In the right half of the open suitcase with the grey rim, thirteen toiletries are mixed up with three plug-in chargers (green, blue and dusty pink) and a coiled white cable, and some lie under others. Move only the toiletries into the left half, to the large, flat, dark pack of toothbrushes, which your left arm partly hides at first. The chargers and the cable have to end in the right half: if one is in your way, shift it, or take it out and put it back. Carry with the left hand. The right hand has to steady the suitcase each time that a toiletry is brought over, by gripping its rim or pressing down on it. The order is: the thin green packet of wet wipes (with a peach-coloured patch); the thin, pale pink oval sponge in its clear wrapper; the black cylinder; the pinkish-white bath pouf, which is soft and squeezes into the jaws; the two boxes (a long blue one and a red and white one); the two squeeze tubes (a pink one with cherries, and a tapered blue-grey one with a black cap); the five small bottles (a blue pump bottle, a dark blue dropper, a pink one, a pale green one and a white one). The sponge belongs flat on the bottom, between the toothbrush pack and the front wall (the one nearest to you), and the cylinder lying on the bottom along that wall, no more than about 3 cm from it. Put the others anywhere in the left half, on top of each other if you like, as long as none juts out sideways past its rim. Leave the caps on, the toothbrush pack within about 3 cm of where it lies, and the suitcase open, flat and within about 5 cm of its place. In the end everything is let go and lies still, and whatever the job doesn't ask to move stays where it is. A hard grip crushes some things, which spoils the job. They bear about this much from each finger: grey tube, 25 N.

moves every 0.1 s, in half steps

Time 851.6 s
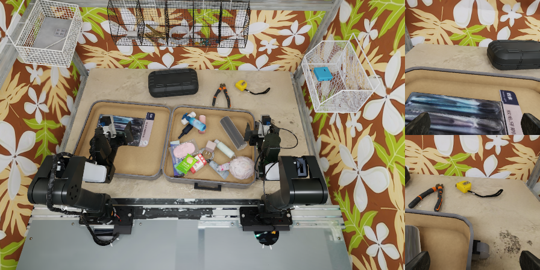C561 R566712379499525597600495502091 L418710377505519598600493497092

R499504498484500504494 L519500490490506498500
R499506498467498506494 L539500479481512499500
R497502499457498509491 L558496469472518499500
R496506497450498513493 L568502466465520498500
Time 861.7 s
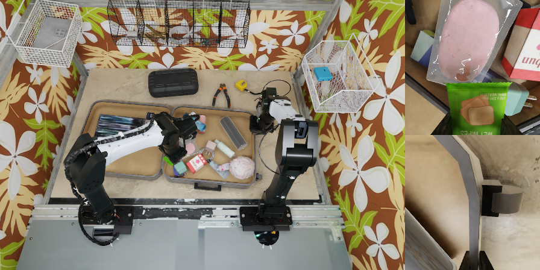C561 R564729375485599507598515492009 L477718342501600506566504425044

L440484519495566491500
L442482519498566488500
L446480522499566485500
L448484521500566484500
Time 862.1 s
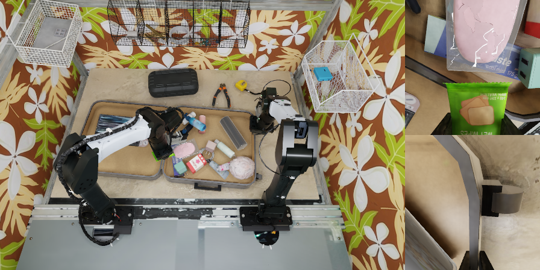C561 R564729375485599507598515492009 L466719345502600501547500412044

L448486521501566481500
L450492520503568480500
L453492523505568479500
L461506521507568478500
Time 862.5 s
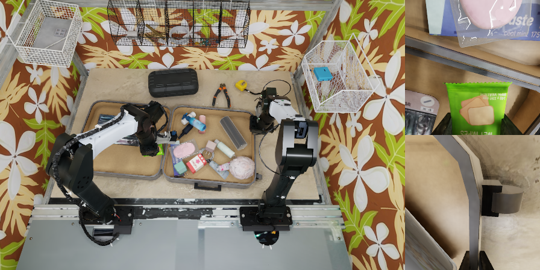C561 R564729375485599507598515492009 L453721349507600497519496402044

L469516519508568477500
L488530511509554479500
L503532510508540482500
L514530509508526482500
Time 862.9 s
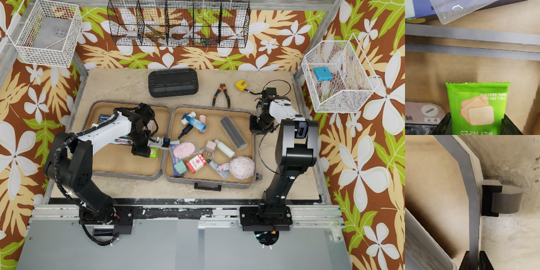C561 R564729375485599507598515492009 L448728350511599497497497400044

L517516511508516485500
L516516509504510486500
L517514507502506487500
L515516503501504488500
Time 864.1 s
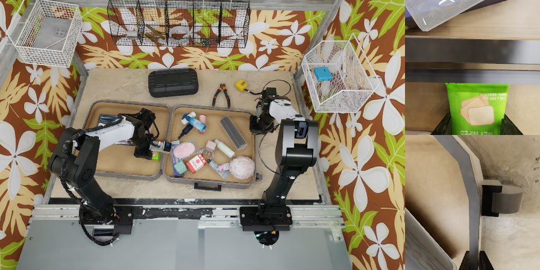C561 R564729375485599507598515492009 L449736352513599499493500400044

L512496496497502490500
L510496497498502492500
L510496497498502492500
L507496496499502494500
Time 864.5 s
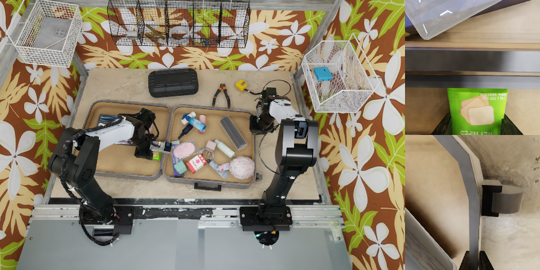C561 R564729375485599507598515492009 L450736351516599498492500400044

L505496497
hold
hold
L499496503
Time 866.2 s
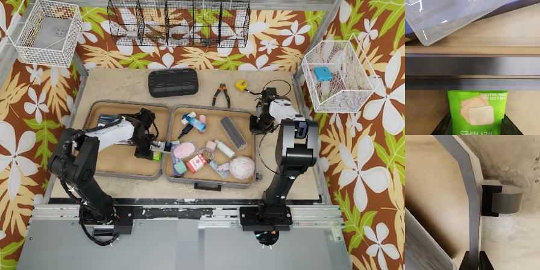C561 R564729375485599507598515492009 L451736351517598498491499400044

L498500501500500500518
L498500501500500500518
L500500500500500500511
hold
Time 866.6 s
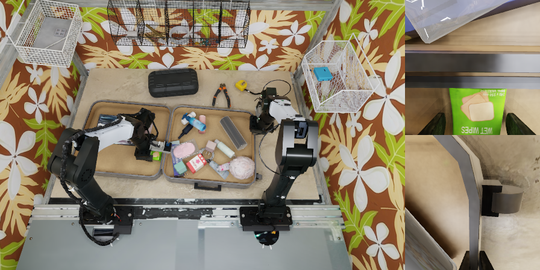C561 R564729375485599507598515492009 L451736351517598498492499400061

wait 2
L497478499
L496456500
L498432501
L502420504
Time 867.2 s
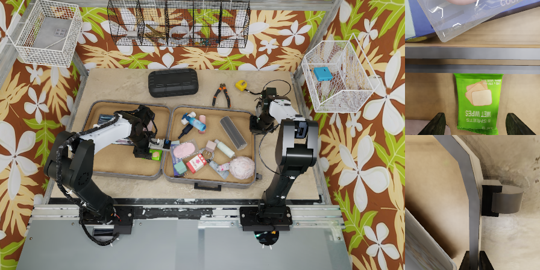C561 R564729375485599507598515492009 L451729352518598500492502400061

L518426500496492502505
L533438494493486504505
L550456491491476505508
L563470491491472505506
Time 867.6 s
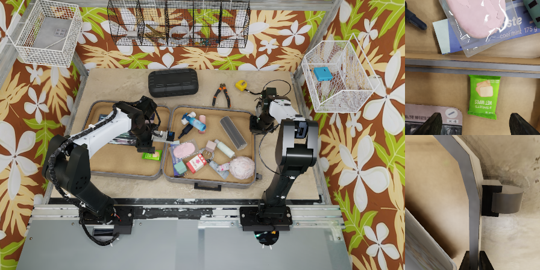C561 R564729375485599507598515492009 L457717354520598502496503400070

L568484495490466507508
L569496502490462507505
L572504507490460507508
L572506507492460506506
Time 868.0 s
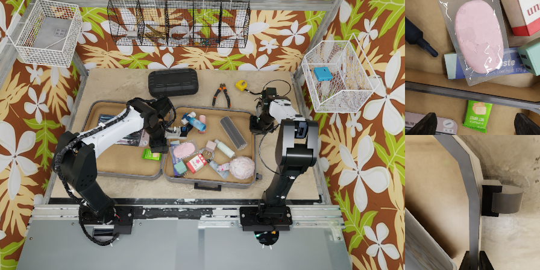C561 R564729375485599507598515492009 L469714354519598503510501400080

L568506509494462506508
L559506509496464505505
L549510510496468505500
L530512509496476505500
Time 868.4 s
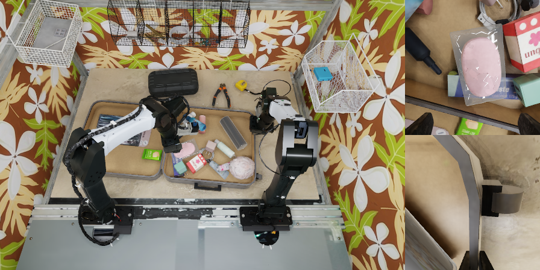C561 R564729375485599507598515492009 L479712355519598504523500403086

L524514507497480506505
L523514506498484505505
L528514506498486505500
L528514506498488505500
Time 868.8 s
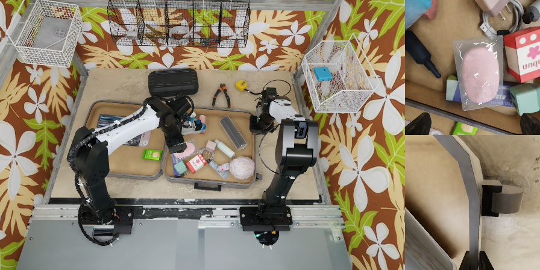C561 R564729375485599507598515492009 L482712355518598505529499404090

L526516506498488505500
L523516506500488504500
L522516507498488505500
L520516508500490504500
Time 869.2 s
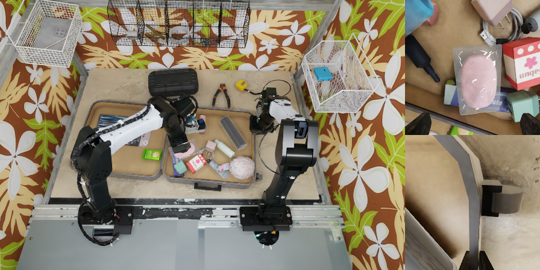C561 R564729375485599507598515492009 L485712355518598505533499405090

L515516508500492504500
L510518506500494504500
L509518504
L510518506
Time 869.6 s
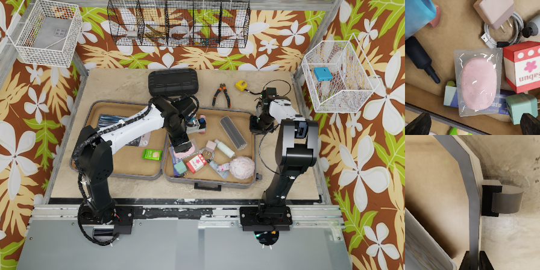C561 R564729375485599507598515492009 L486712355518598506535499406090

L510518506
L509518504
L507514505
L506506506
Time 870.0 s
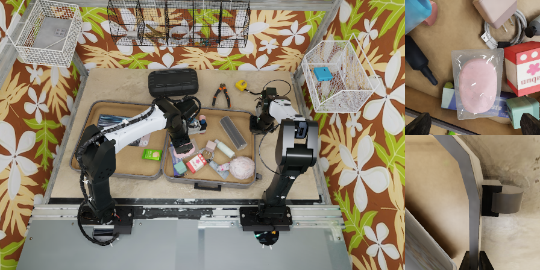C561 R564729375485599507598515492009 L486714355516599505535499406090

L504500507
L505498504
hold
hold
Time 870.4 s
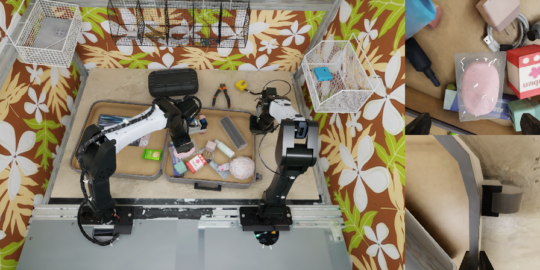C561 R564729375485599507598515492009 L487714356516599506536500407090

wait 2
L500520496508500502500
L500538491516498505500
L500554491514498504500
L498548496510498502500
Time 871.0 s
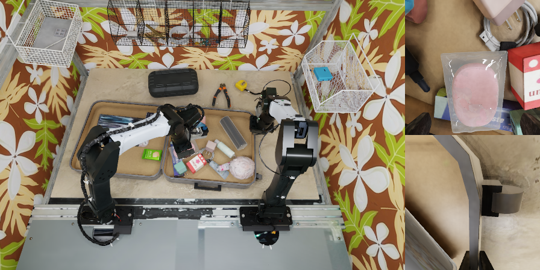C561 R564729375485599507598515492009 L487720354512599509535504406090

L505528513511496494500
L503518514509496495500
L499522507505496497500
L497524504
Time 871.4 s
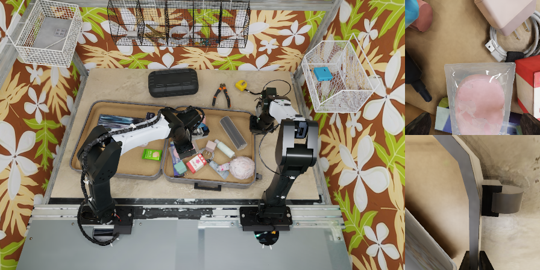C561 R564729375485599507598515492009 L489724356515598514536507407090

L494530501
L496530500
L493532499
L493532499
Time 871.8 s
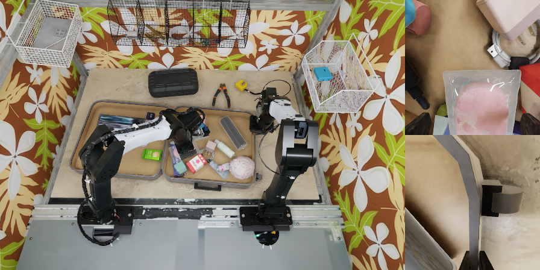C561 R564729375485599507598515492009 L489726356516598514537507407090

L492532498
L491526496
L488520495
L488514495
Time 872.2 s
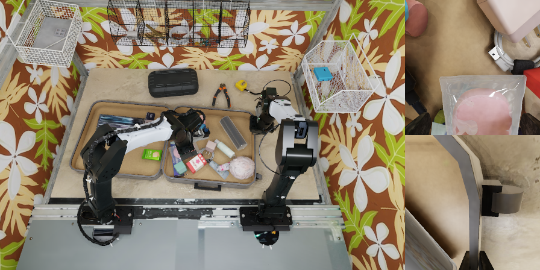C561 R564729375485599507598515492009 L490728357516598514537508407090

L488514495
L487512493
L487512493
L488510495
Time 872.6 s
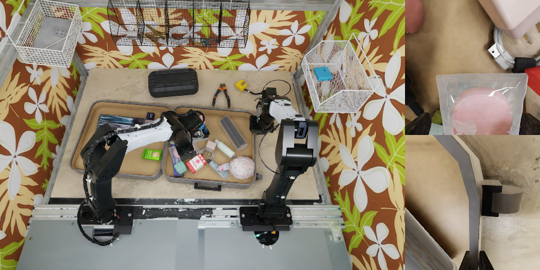C561 R564729375485599507598515492009 L489729356515598514537507407090

L492506498
L496502500
hold
hold
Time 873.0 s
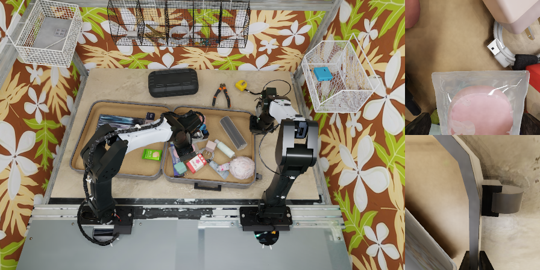C561 R564729375485599507598515492009 L488730356515598513537507407090

hold
L500498500500500500495
L500498500500500500495
L500498500500500500492
L500498500500500500492
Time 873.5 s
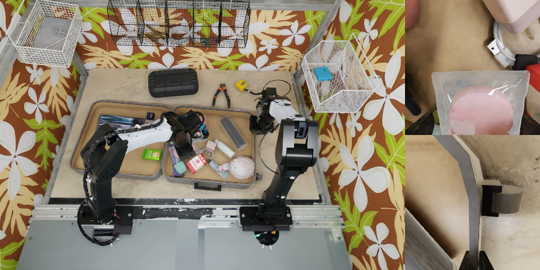C561 R564729375485599507598515492009 L488730356515598513537507407084

L500498500500500500492
L500498500500500500492
L500498500500500500492
L500498500500500500492
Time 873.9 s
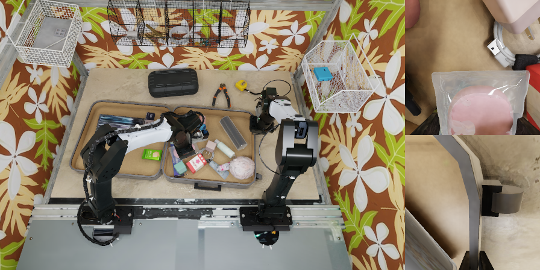C561 R564729375485599507598515492009 L488730356515598513537507407070

L500498500500500500492
L500498500500500500492
L500498500500500500492
L500498500500500500492
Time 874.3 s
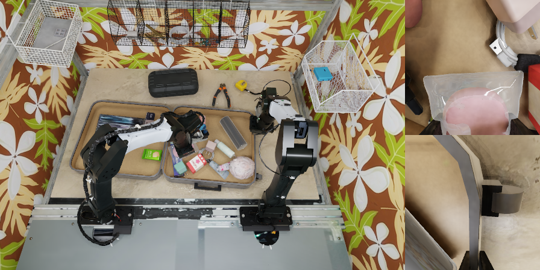C561 R564729375485599507598515492009 L488730356514598514537508407058

L502498499500502500492
L504498498497502499492
L503500496497502499492
L503500496497502499492
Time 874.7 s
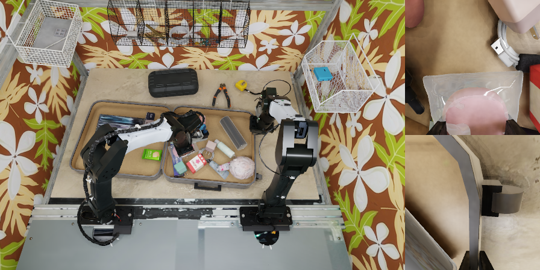C561 R564729375485599507598515492009 L488730356514598515537509408050

L503500496497502499492
L503500496497502499495
L502500499497502499495
L502500499500500500506
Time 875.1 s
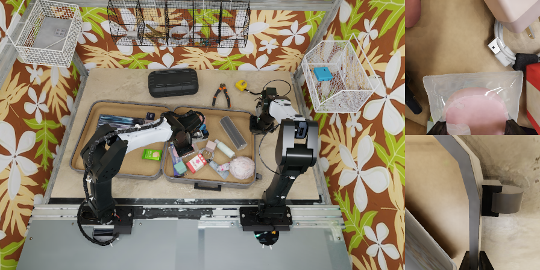C561 R564729375485599507598515492009 L488730356514598513537507407050

hold
hold
L500502504
L500502504
hold
L500502504
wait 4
L499478503
L498456501
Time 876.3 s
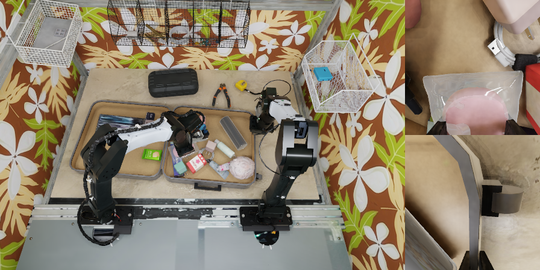C561 R564729375485599507598515492009 L488730356514598513537507407050

L495430498
L490414494
L464418488498502501500
L439424483
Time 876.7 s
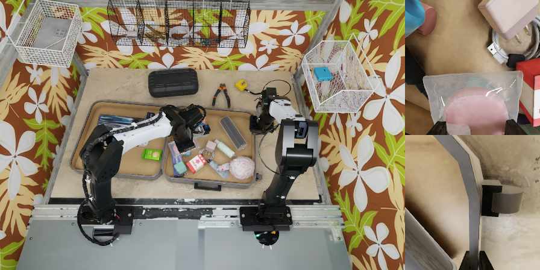C561 R564729375485599507598515492009 L489722356514598513537507407050

L417442481496504502500
L405464483496506505500
L403486475494510506500
L405494471491512505500
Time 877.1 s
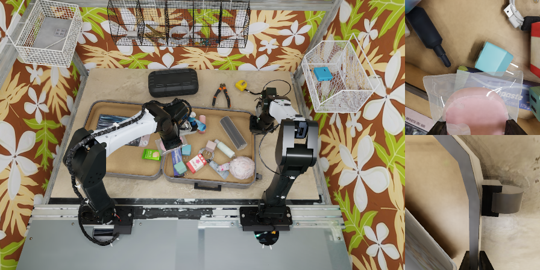C561 R564729375485599507598515492009 L476716357511598513537508407050

L410492471492512502500
L415486477495512498500
L417486476495514498500
L418488474495514498500
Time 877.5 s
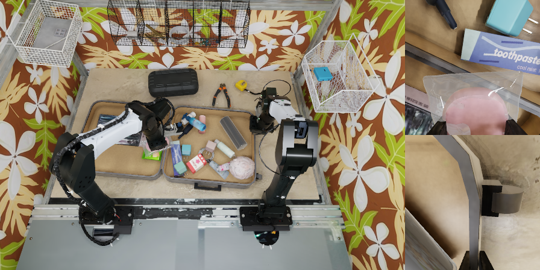C561 R564729375485599507598515492009 L462717356509599509535506407050

L417490472495514498500
L419492471495514498500
L419492471494516497500
L420494470494516497500
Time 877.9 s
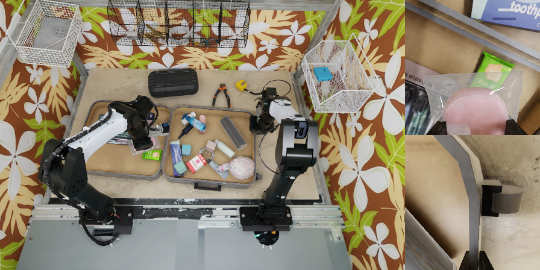C561 R564729375485599507598515492009 L447717355509599508533504406050

L420494470494516497500
L422494469494516497500
L424494468495516496500
L425496465494518494500
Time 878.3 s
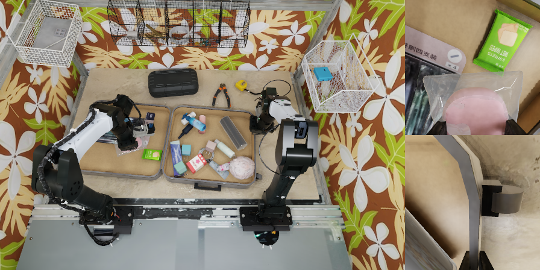C561 R564729375485599507598515492009 L432717354508599506531503405050

L427496464494518494500
L428496468496518493500
L430498467496518493500
L432498466495518491500
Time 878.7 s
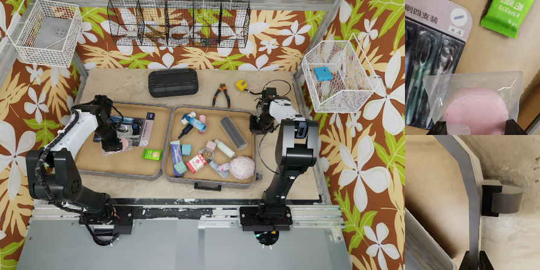C561 R564729375485599507598515492009 L420717353509600504529502404050

L435502467497518490500
L437504468497518490500
L439510467496518488500
L442516468496520488500
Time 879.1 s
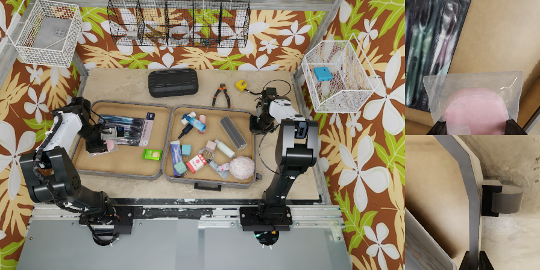C561 R564729375485599507598515492009 L404718352510599505526502403050

L445528468495520487500
L449534473497518486500
L475526479498516488500
L492534484501514488500
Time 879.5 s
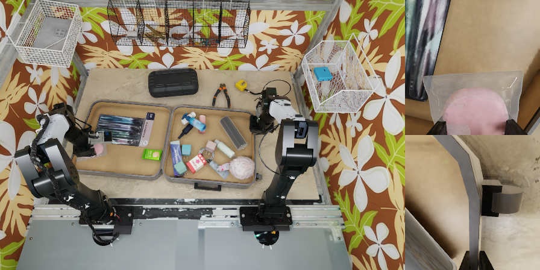C561 R564729375485599507598515492009 L393722349512599503522500402050

L504540486502512490500
L504546486502510490500
L506534490500506491500
L511526494502504492500
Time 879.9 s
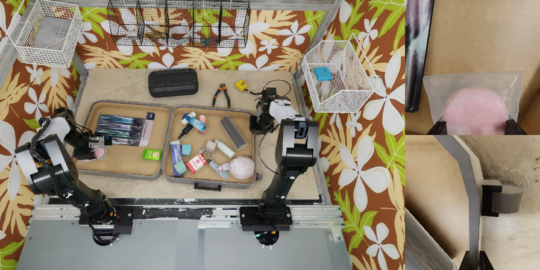C561 R564729375485599507598515492009 L392728349513599502518500402050

L515524494502504492500
L519526490500502491500
L518526488500502491500
L519522490500502491500
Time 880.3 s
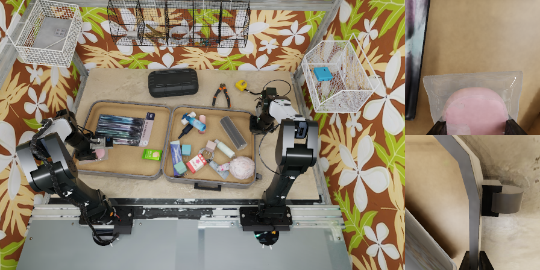C561 R564729375485599507598515492009 L392732349513599503518500402050

L519520490500502491500
L519520490500502491500
L520520487498502492500
L522514486497502490500
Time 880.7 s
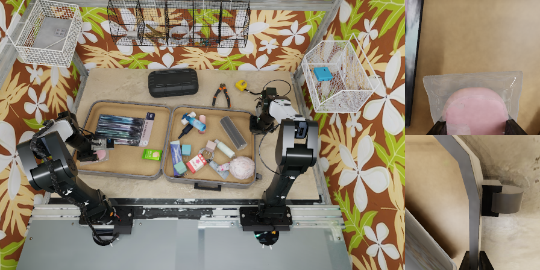C561 R564729375485599507598515492009 L392735349513599503518501402050

L520508487497502490500
L520504487498500492500
L520502487498500492500
L519502485497500490500
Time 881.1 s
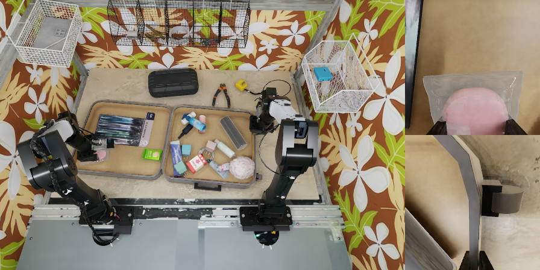C561 R564729375485599507598515492009 L391735349513599503518501402050

L518502483497500490500
L518500486498500492500
L514498488499500494500
L510496493
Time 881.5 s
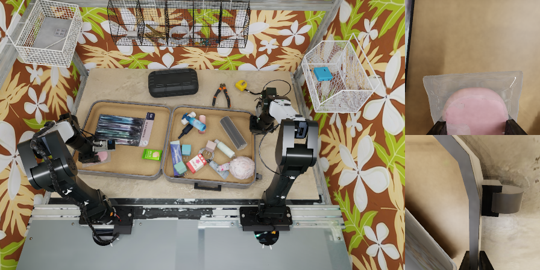C561 R564729375485599507598515492009 L394736348517599502518499402050

L504494495
L502494499
L500494500
hold
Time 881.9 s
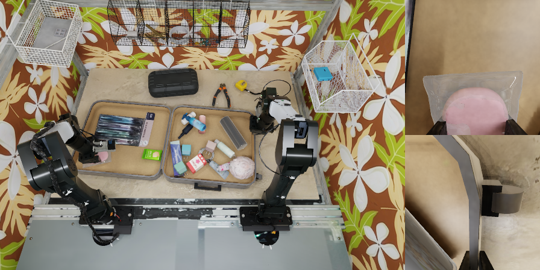C561 R564729375485599507598515492009 L394736348517598503518500402050

hold
hold
hold
L498500501498500501533
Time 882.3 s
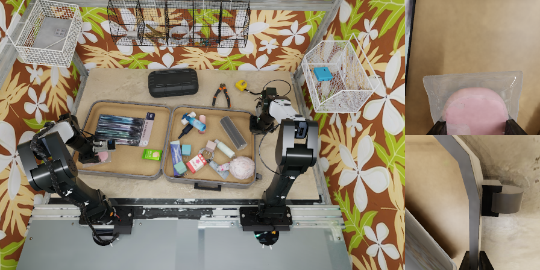C561 R564729375485599507598515492009 L394735347517598503518500402050

L498500501498500501533
L498500501500500500518
hold
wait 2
L496478502
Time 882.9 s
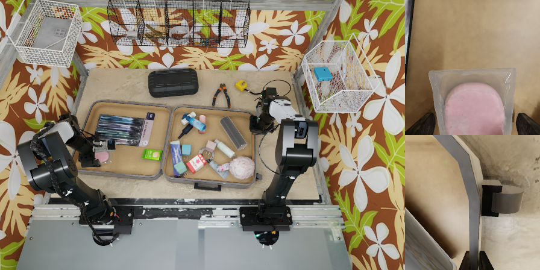C561 R564729375485599507598515492009 L394735347518598502518499402082

L494456501
L495430503
L495414503
L513416500501508502500
